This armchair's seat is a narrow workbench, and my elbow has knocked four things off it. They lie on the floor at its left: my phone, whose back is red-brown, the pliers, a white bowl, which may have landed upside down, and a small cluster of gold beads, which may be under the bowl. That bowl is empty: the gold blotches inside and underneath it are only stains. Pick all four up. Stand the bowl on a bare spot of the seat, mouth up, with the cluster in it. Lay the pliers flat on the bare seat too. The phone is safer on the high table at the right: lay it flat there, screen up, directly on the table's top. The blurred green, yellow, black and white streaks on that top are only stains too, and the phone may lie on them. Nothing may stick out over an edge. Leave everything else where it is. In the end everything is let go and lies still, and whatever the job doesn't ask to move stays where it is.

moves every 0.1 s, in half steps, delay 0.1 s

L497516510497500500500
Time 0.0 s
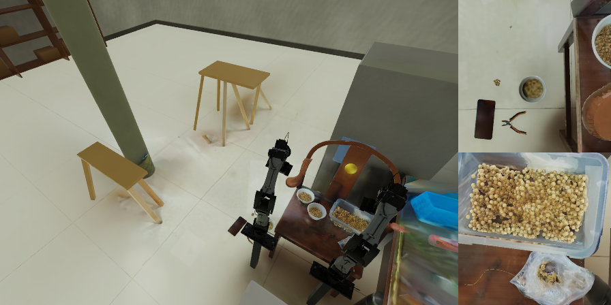C542 R681742402522590538585502447092 L577740473528588539582500443092

L496532522492502501500
L490552535489504502500
L483564547490506500500
L478584551488510499500
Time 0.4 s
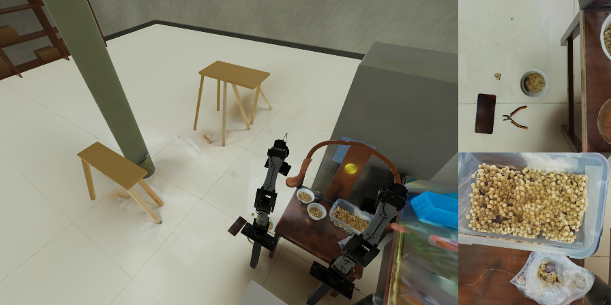C542 R681742402522590538585502447092 L575746476525590536583499444092

L477598555487514498500
L481618553482516497481
L483628550481518496481
L490636540482520494472
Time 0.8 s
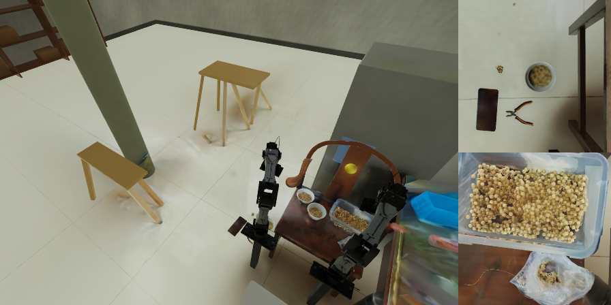C542 R681742402522590538585502447092 L570761485524593529582496443083

L495638534483522493480
L501640523483522493478
L503642517483522493486
L506644509483520493493
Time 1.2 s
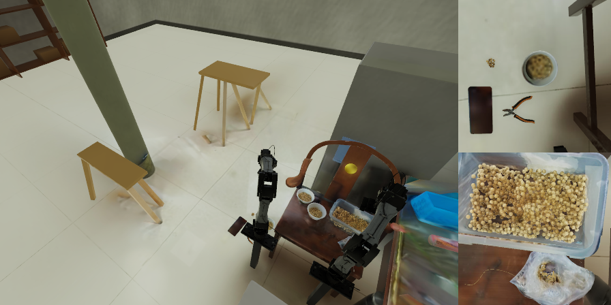C542 R681742402522590538585502447092 L568788492526595515577489437045

L506648505483518493500
L511648498483518493500
L514648495486520492500
L509648492487518491500
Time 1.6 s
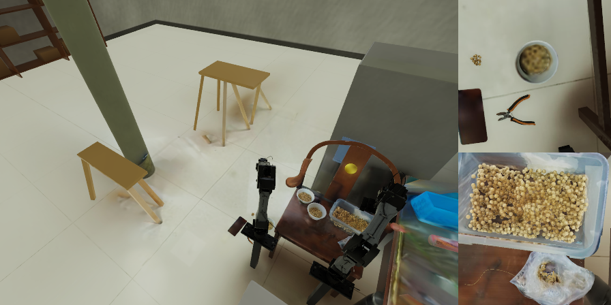C542 R681742402522590538585502447092 L568811494527596506572484432042

L504646491487516491500
L502642497492514491500
L502636507497512490500
L502638501497512490500
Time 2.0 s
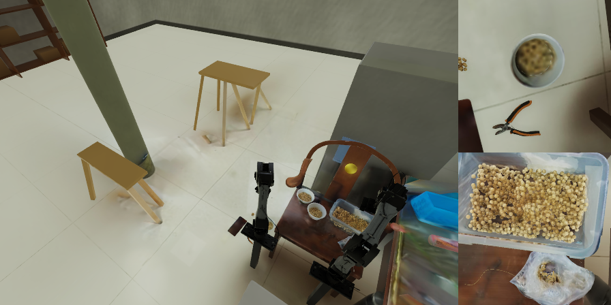C542 R681742402522590538585502447092 L568840494528596497566479428042

L501640496496512492500
L500638497499512492500
L500634503503510490500
L500628503503510490500
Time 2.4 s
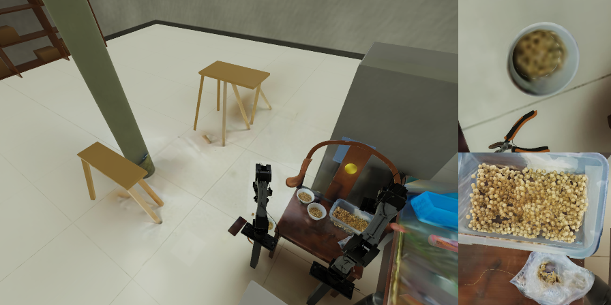C542 R681742402522590538585502447092 L567865490528596492561476425042

L503626500503510490500
L504608501503510490500
L506592502504508491500
L507560508505506489500
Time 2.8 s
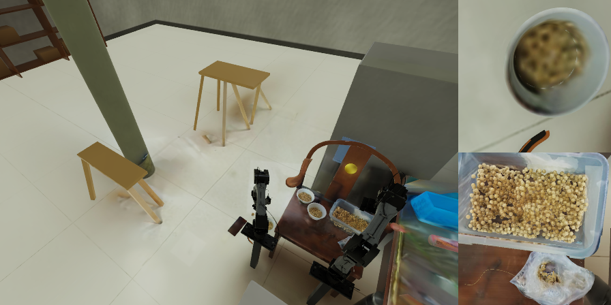C542 R681742402522590538585502447092 L566885488528595490558475423042

L507540510507504490500
L507518515507502490500
L507508518504500491500
L507502515504500491500
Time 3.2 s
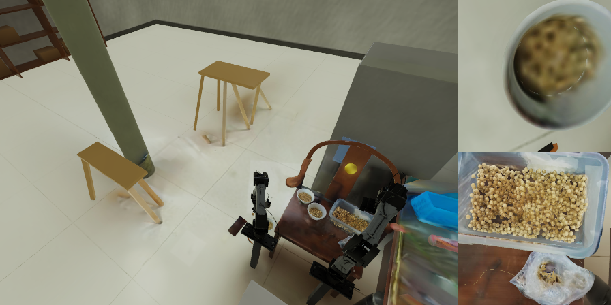C542 R681742402522590538585502447092 L566893487529595490556475421042

L507502515504500491500
L506502509502500491500
L507502508502500491500
L506502509503500492500
L507502508502500491500
L505502506502500491500
L505502506502500491500
L507502508502500491500
L507502508502500491500
L507502508502500491500
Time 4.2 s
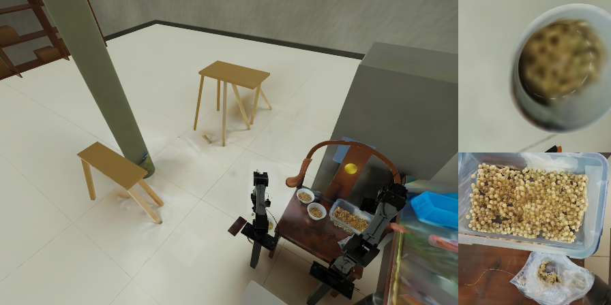C542 R681742402522590538585502447092 L566893488529595491555475420042

L507502508503500492500
L514512508500498493500
L522520507499498492500
L531542515498498489500
L537560520497498488500
L543568522499498487500
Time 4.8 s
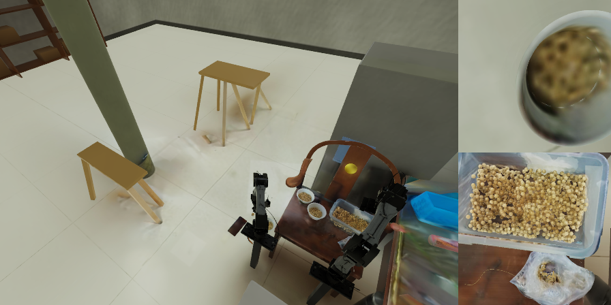C542 R681742402522590538585502447092 L567897490530595492555476420042

L545568516499498487500
L537558507499496492500
L529550504499496494500
L524536505501496496500
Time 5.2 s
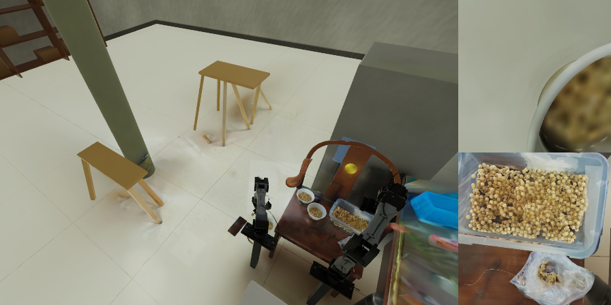C542 R681742402522590538585502447092 L571908492531595492555475420042

L524530508502498494500
L516520505
L512514504
L510510503
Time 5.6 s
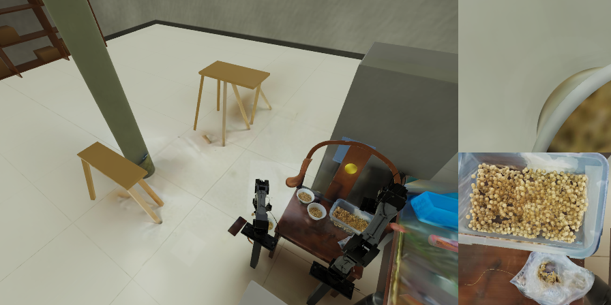C542 R681742402522590538585502447092 L572913491531595491555474421042

L510506507
L511504508
L511504508
L510500510502498497500
L507498510
L507498510
L508498509
L507498510
L508498509
L507498510
L508498509
L508498509
L508498509
L507498510
L508498509
L508498509
L508498509
L508498509
L508498509502500497460
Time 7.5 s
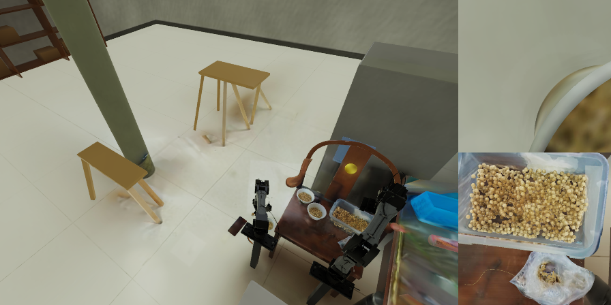C542 R681742402522590538585502447092 L572914491531595491556474421042

L507498508502500497460
L507498508502500497482
L507498508
L507498508
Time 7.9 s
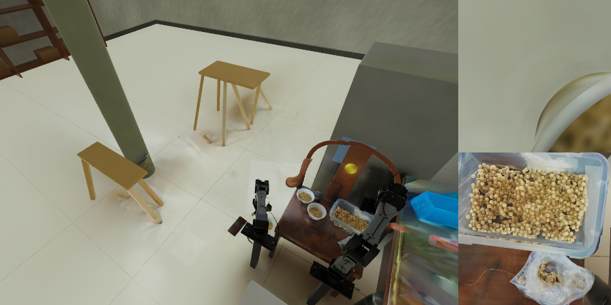C542 R681742402522590538585502447092 L572914491531595491556474421004

L507498508
L511480515504500495496
L518462523504498491496
L511440518505500494496
L505420516505502496496
L499390512501500496496
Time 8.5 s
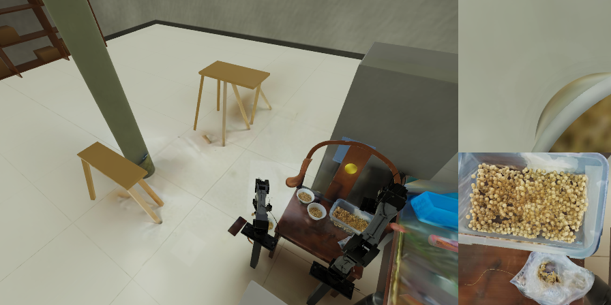C542 R681742402522590538585502447092 L573911490532594491556473422004

L496368505498496493496
L486352495495494494496
L478344486492494494496
L457344484492492497496
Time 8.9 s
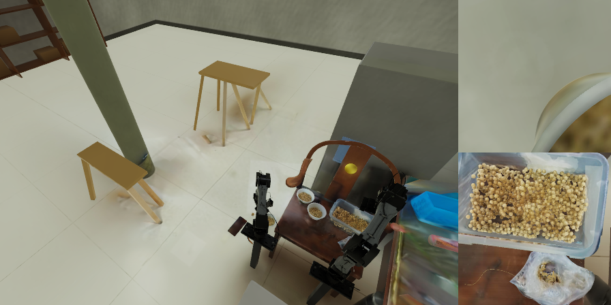C542 R681742402522590538585502447092 L573891488533594488556470423004

L440346483493492500496
L435348480493492500496
L437352478494492501496
L440354471497494500496
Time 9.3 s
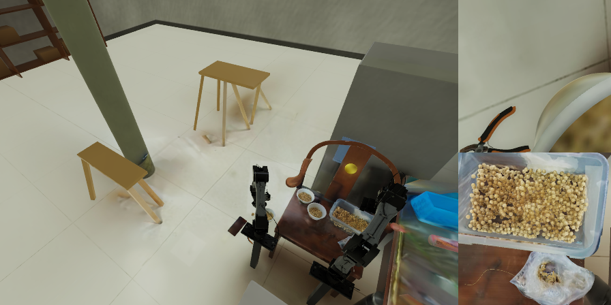C542 R681742402522590538585502447092 L565867483534592482561464430004

L442354465497494500496
L447356454497494500496
L452358447499494502496
L463362436498492503496
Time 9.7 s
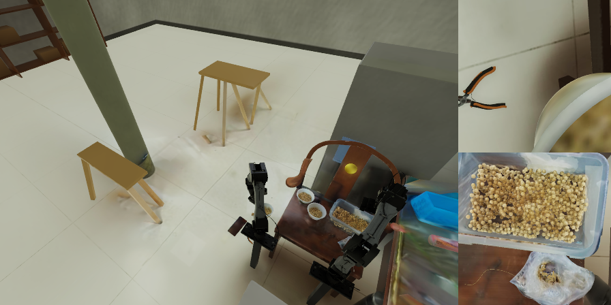C542 R681742402522590538585502447092 L557842477536591479565459436004

L472366430496490505496
L490374418498492506496
L505380412498492506496
L519392400497492508496
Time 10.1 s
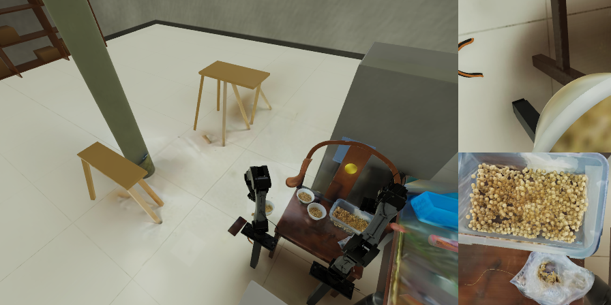C542 R681742402522590538585502447092 L555821467537591479568458439004

L525404395498490509496
L545422384497488508496
L556434380498486506496
L560456381496486505496
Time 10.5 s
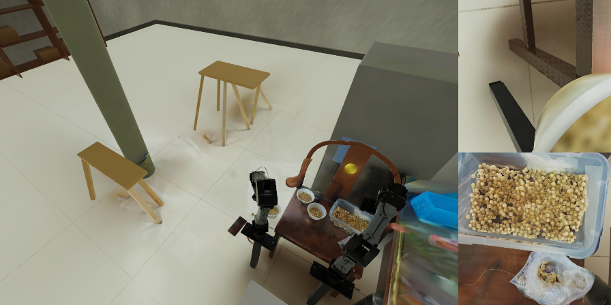C542 R681742402522590538585502447092 L559803451535592481571461441004

L561472386496484505496
L559490402496482505496
L556502414498480506496
L554508426494478505496
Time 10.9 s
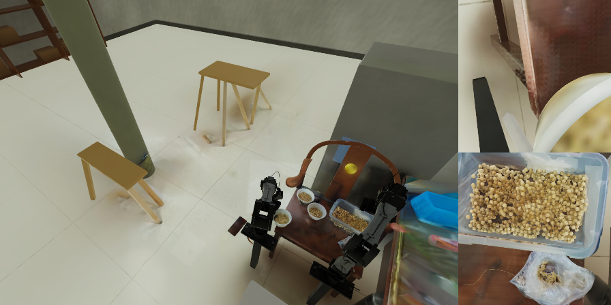C542 R681742402522590538585502447092 L572796432532594486570467437004

L556512437494476505496
L570510449494474505496
L579508456491472508496
L591510460496470509496
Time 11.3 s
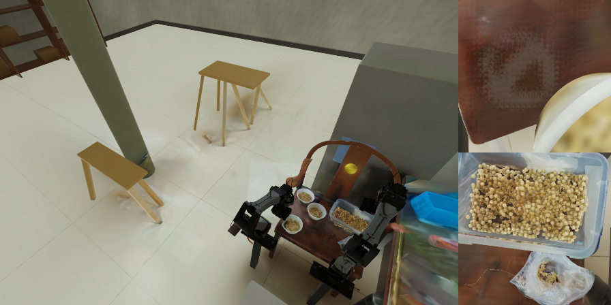C542 R681742402522590538585502447092 L586795421535593487568466435004

L603508469500468510496
L611506480508466506496
L612508490513466502496
L577532500514470505496
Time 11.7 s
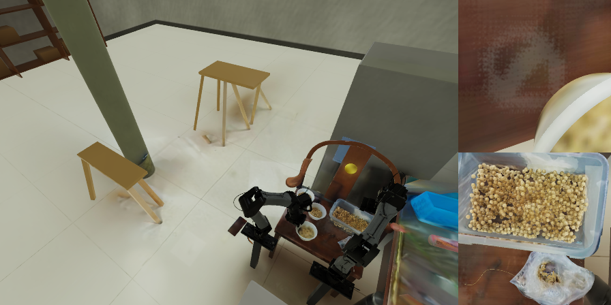C542 R681742402522590538585502447092 L602798413533594486571466438004

L550550507512474507496
L518556516511480508496
L501556518510488507496
L485550517508492509496
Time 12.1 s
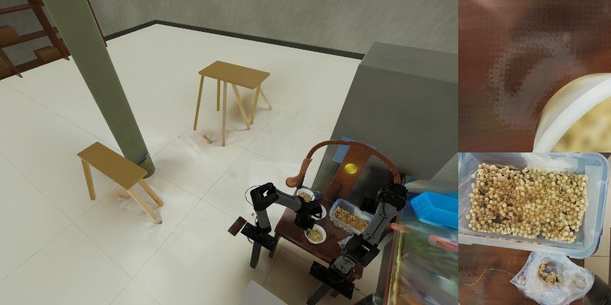C542 R681742402522590538585502447092 L616805411534594493577468445004

L479544515507494508496
L481532513507496508496
L482524511507496508496
L485518511505496506496
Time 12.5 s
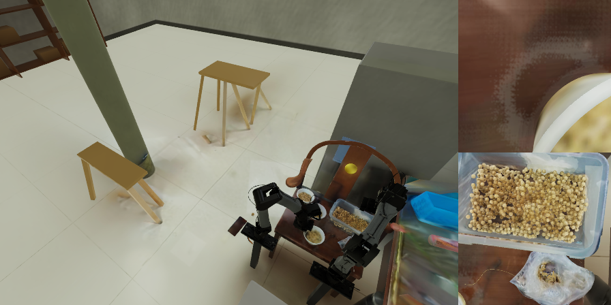C542 R681742402522590538585502447092 L615810412533594494578470446004

L485516511506496505496
L485514511506496505496
L483514510505498506496
L486506512506498505496
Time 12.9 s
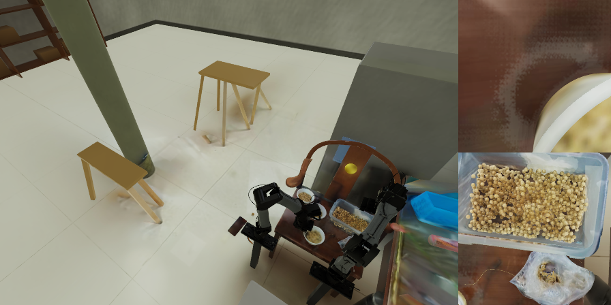C542 R681742402522590538585502447092 L616810412533594495578469446004

L492500514509496502496
L492500514509496502496
L492500514509496502496
L492500514509498502496
L492500514509498502496
L492500511506498502496
L492500511506498502496
L492500511506498502496
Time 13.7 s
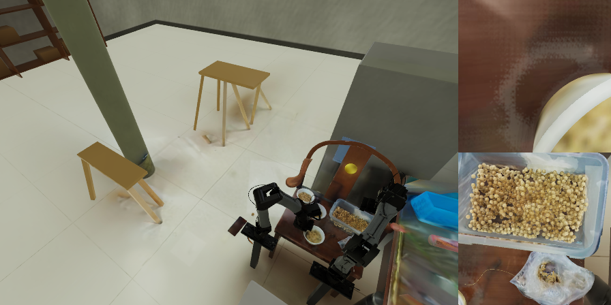C542 R681742402522590538585502447092 L616810413533594496579470446004

L492500511506498502496
L492500511506498502496
L492500511506498502496
L492500511506498502496
L492500507
L494502505
L496502502
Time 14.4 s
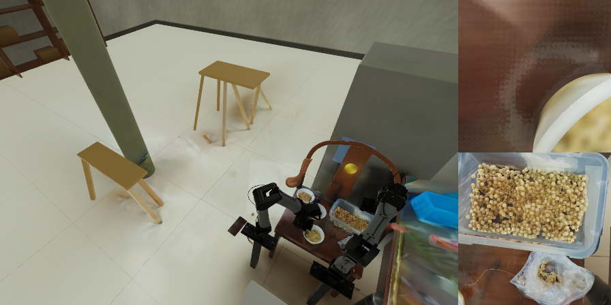C542 R681742402522590538585502447092 L615810414533594498579472446004

L496502499
L496502499
L496502499
L496502499
L496502499
L496502499
L496502499
L496502499
L497504498
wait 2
L498502499499500502536
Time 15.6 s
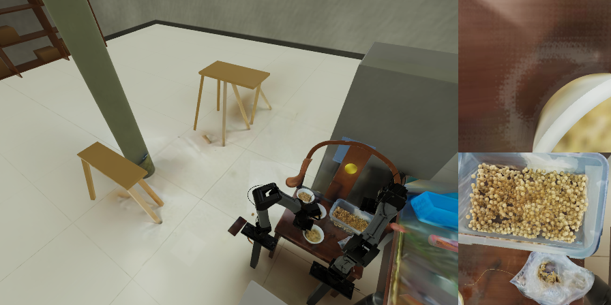C542 R681742402522590538585502447092 L615810414533594499579472446004

L498502499499500502536
L498502499499500502523
hold
hold
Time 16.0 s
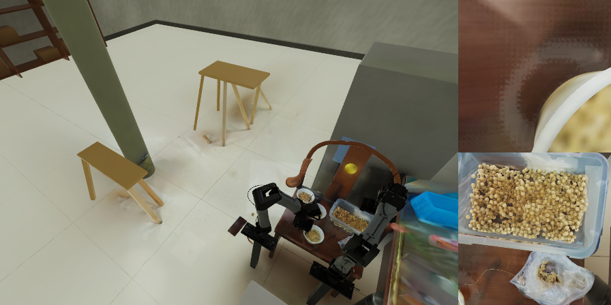C542 R681742402522590538585502447092 L615810414533595499579472446039

hold
L505482496499502494500
L511460495497502490500
L511438498498500489500
L514420501501500488500
L506408505499500487500
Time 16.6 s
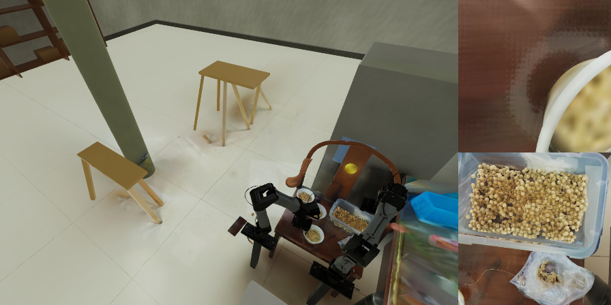C542 R681742402522590538585502447092 L612806414531595499580473446039

L495404506497502488500
L462434512495504494500
L438464517492506497500
L411496524492510501500
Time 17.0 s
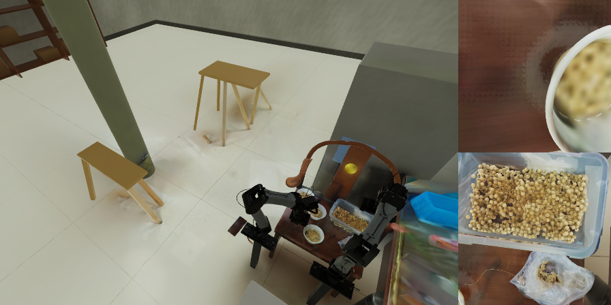C542 R681742402522590538585502447092 L605795415531595498581473448039

L393524528491512506500
L390540535493516510521
L399540543494518508521
L404544553493520512531
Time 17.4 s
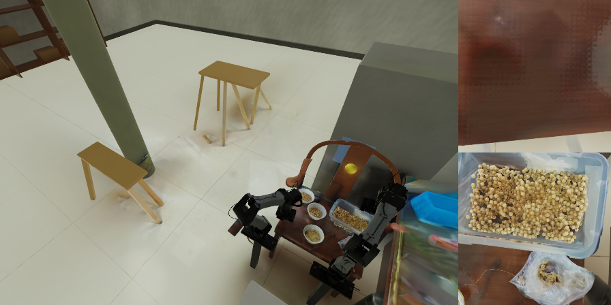C542 R681742402522590538585502447092 L586799423524597495585477454054

L405550562493524517522
L415546582496526512521
L421544598500528510511
L419550607504530508506
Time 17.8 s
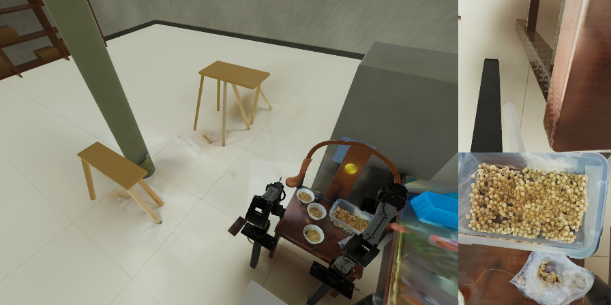C542 R681742402522590538585502447092 L569807435515598489589482457088

L415556609503530510500
L413568608503528510500
L410578602503526510500
L411590591501524508500
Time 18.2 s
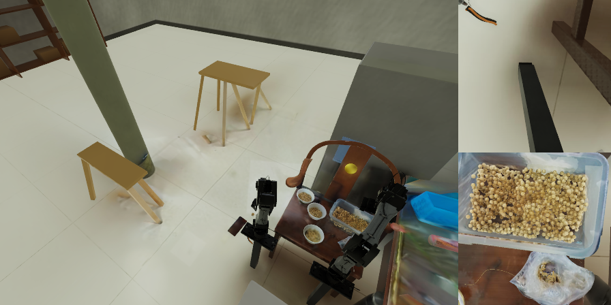C542 R681742402522590538585502447092 L555819450509598485587485453091

L413600585501522508500
L420612575500522507500
L424618566500520507500
L430626558501518508500
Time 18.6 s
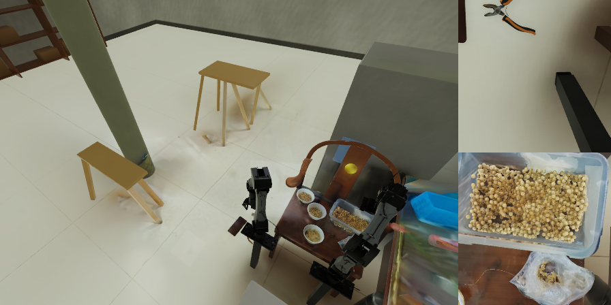C542 R681742402522590538585502447092 L542838462505599484584487448091

L432632552502516507500
L437638545502516507500
L439642542502516507500
L444644539504514508500
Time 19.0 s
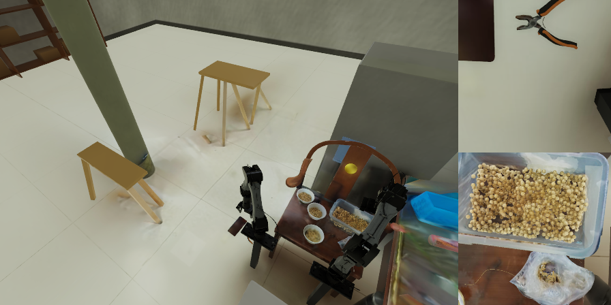C542 R681742402522590538585502447092 L532861470500599484582491443091

L446646537504514508500
L444642536504512508500
L441638536505512506500
L442618535507510508500
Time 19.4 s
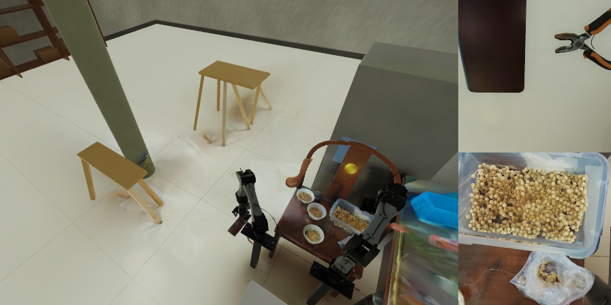C542 R681742402522590538585502447092 L524886476496599486579495439091

L447600531505508506500
L463570520504508505500
L473550513502506501500
L485530507
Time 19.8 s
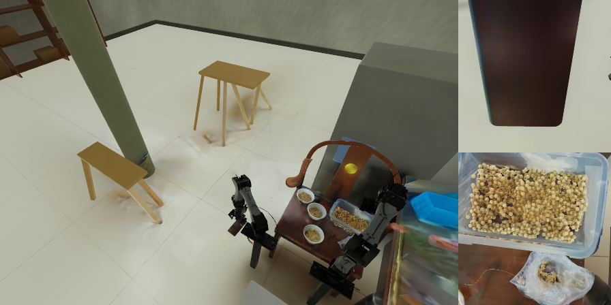C542 R681742402522590538585502447092 L517900479493599488578499438091

L489520505
L494514501
L497512498
L504512495498504499500
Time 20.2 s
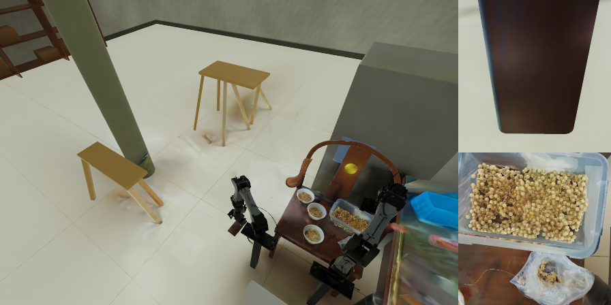C542 R681742402522590538585502447092 L515902481492599490577499437091

L510510497
L510510497
L506510495
L506510495
L506510495
L506510495
L506510495
L506510495
L506510495
L505508496
L503504502
L500500507
L498500509
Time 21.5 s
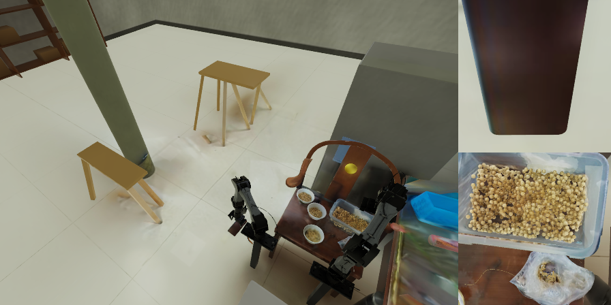C542 R681742402522590538585502447092 L516903480493599488577498436091

L500500507
L498500506
L498500506
L498500506
L498500506
L498500506
L498500506
L499500504
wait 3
L494514505503500500500
L486526509504500501500
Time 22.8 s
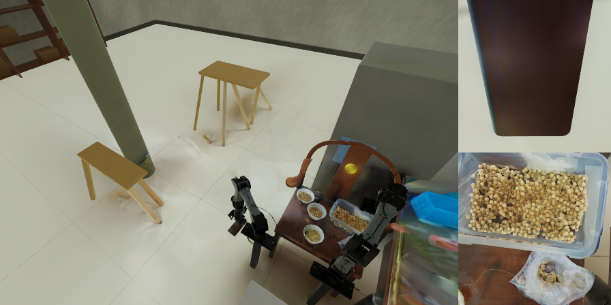C542 R681742402522590538585502447092 L516903480492599489577499436091

L486550505
L490566503504500498500
L494570498501500498500
L499566492
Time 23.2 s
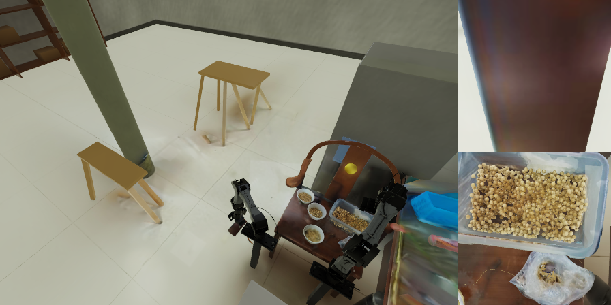C542 R681742402522590538585502447092 L516912481492599490575499434091

L498550496
L497538500
L496528505
L495524506
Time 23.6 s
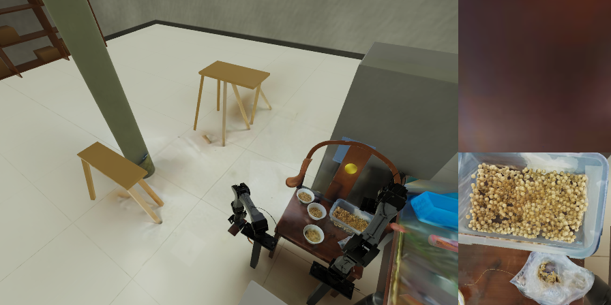C542 R681742402522590538585502447092 L516921480492599490575499434091

L498518503
L498512499
L500508497
L501508496
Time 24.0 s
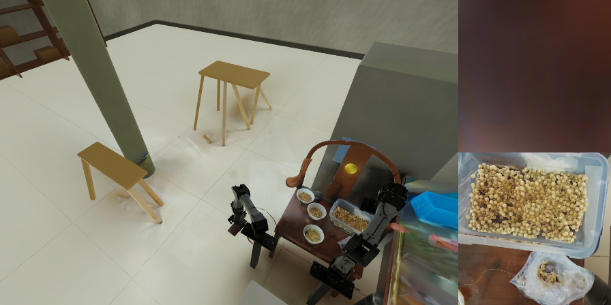C542 R681742402522590538585502447092 L515923482492599490575500434091

L501508496
L499508494
L500506493
L503502490498498499500
L503502490
L501502488
L501504488
L501504488
L501502488
L498502489
L499502487
L501504488
L501504488
L501502488
L501502488
L499504487
L499504487
L500502490498496499469
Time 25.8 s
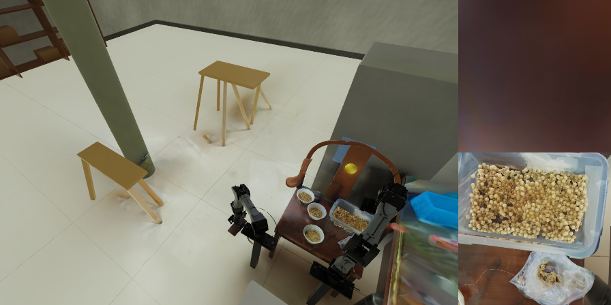C542 R681742402522590538585502447092 L515923482492599490575499434091

L501502488498496499468
L499502492498496499484
L499502492498496499484
L499502494501496498484
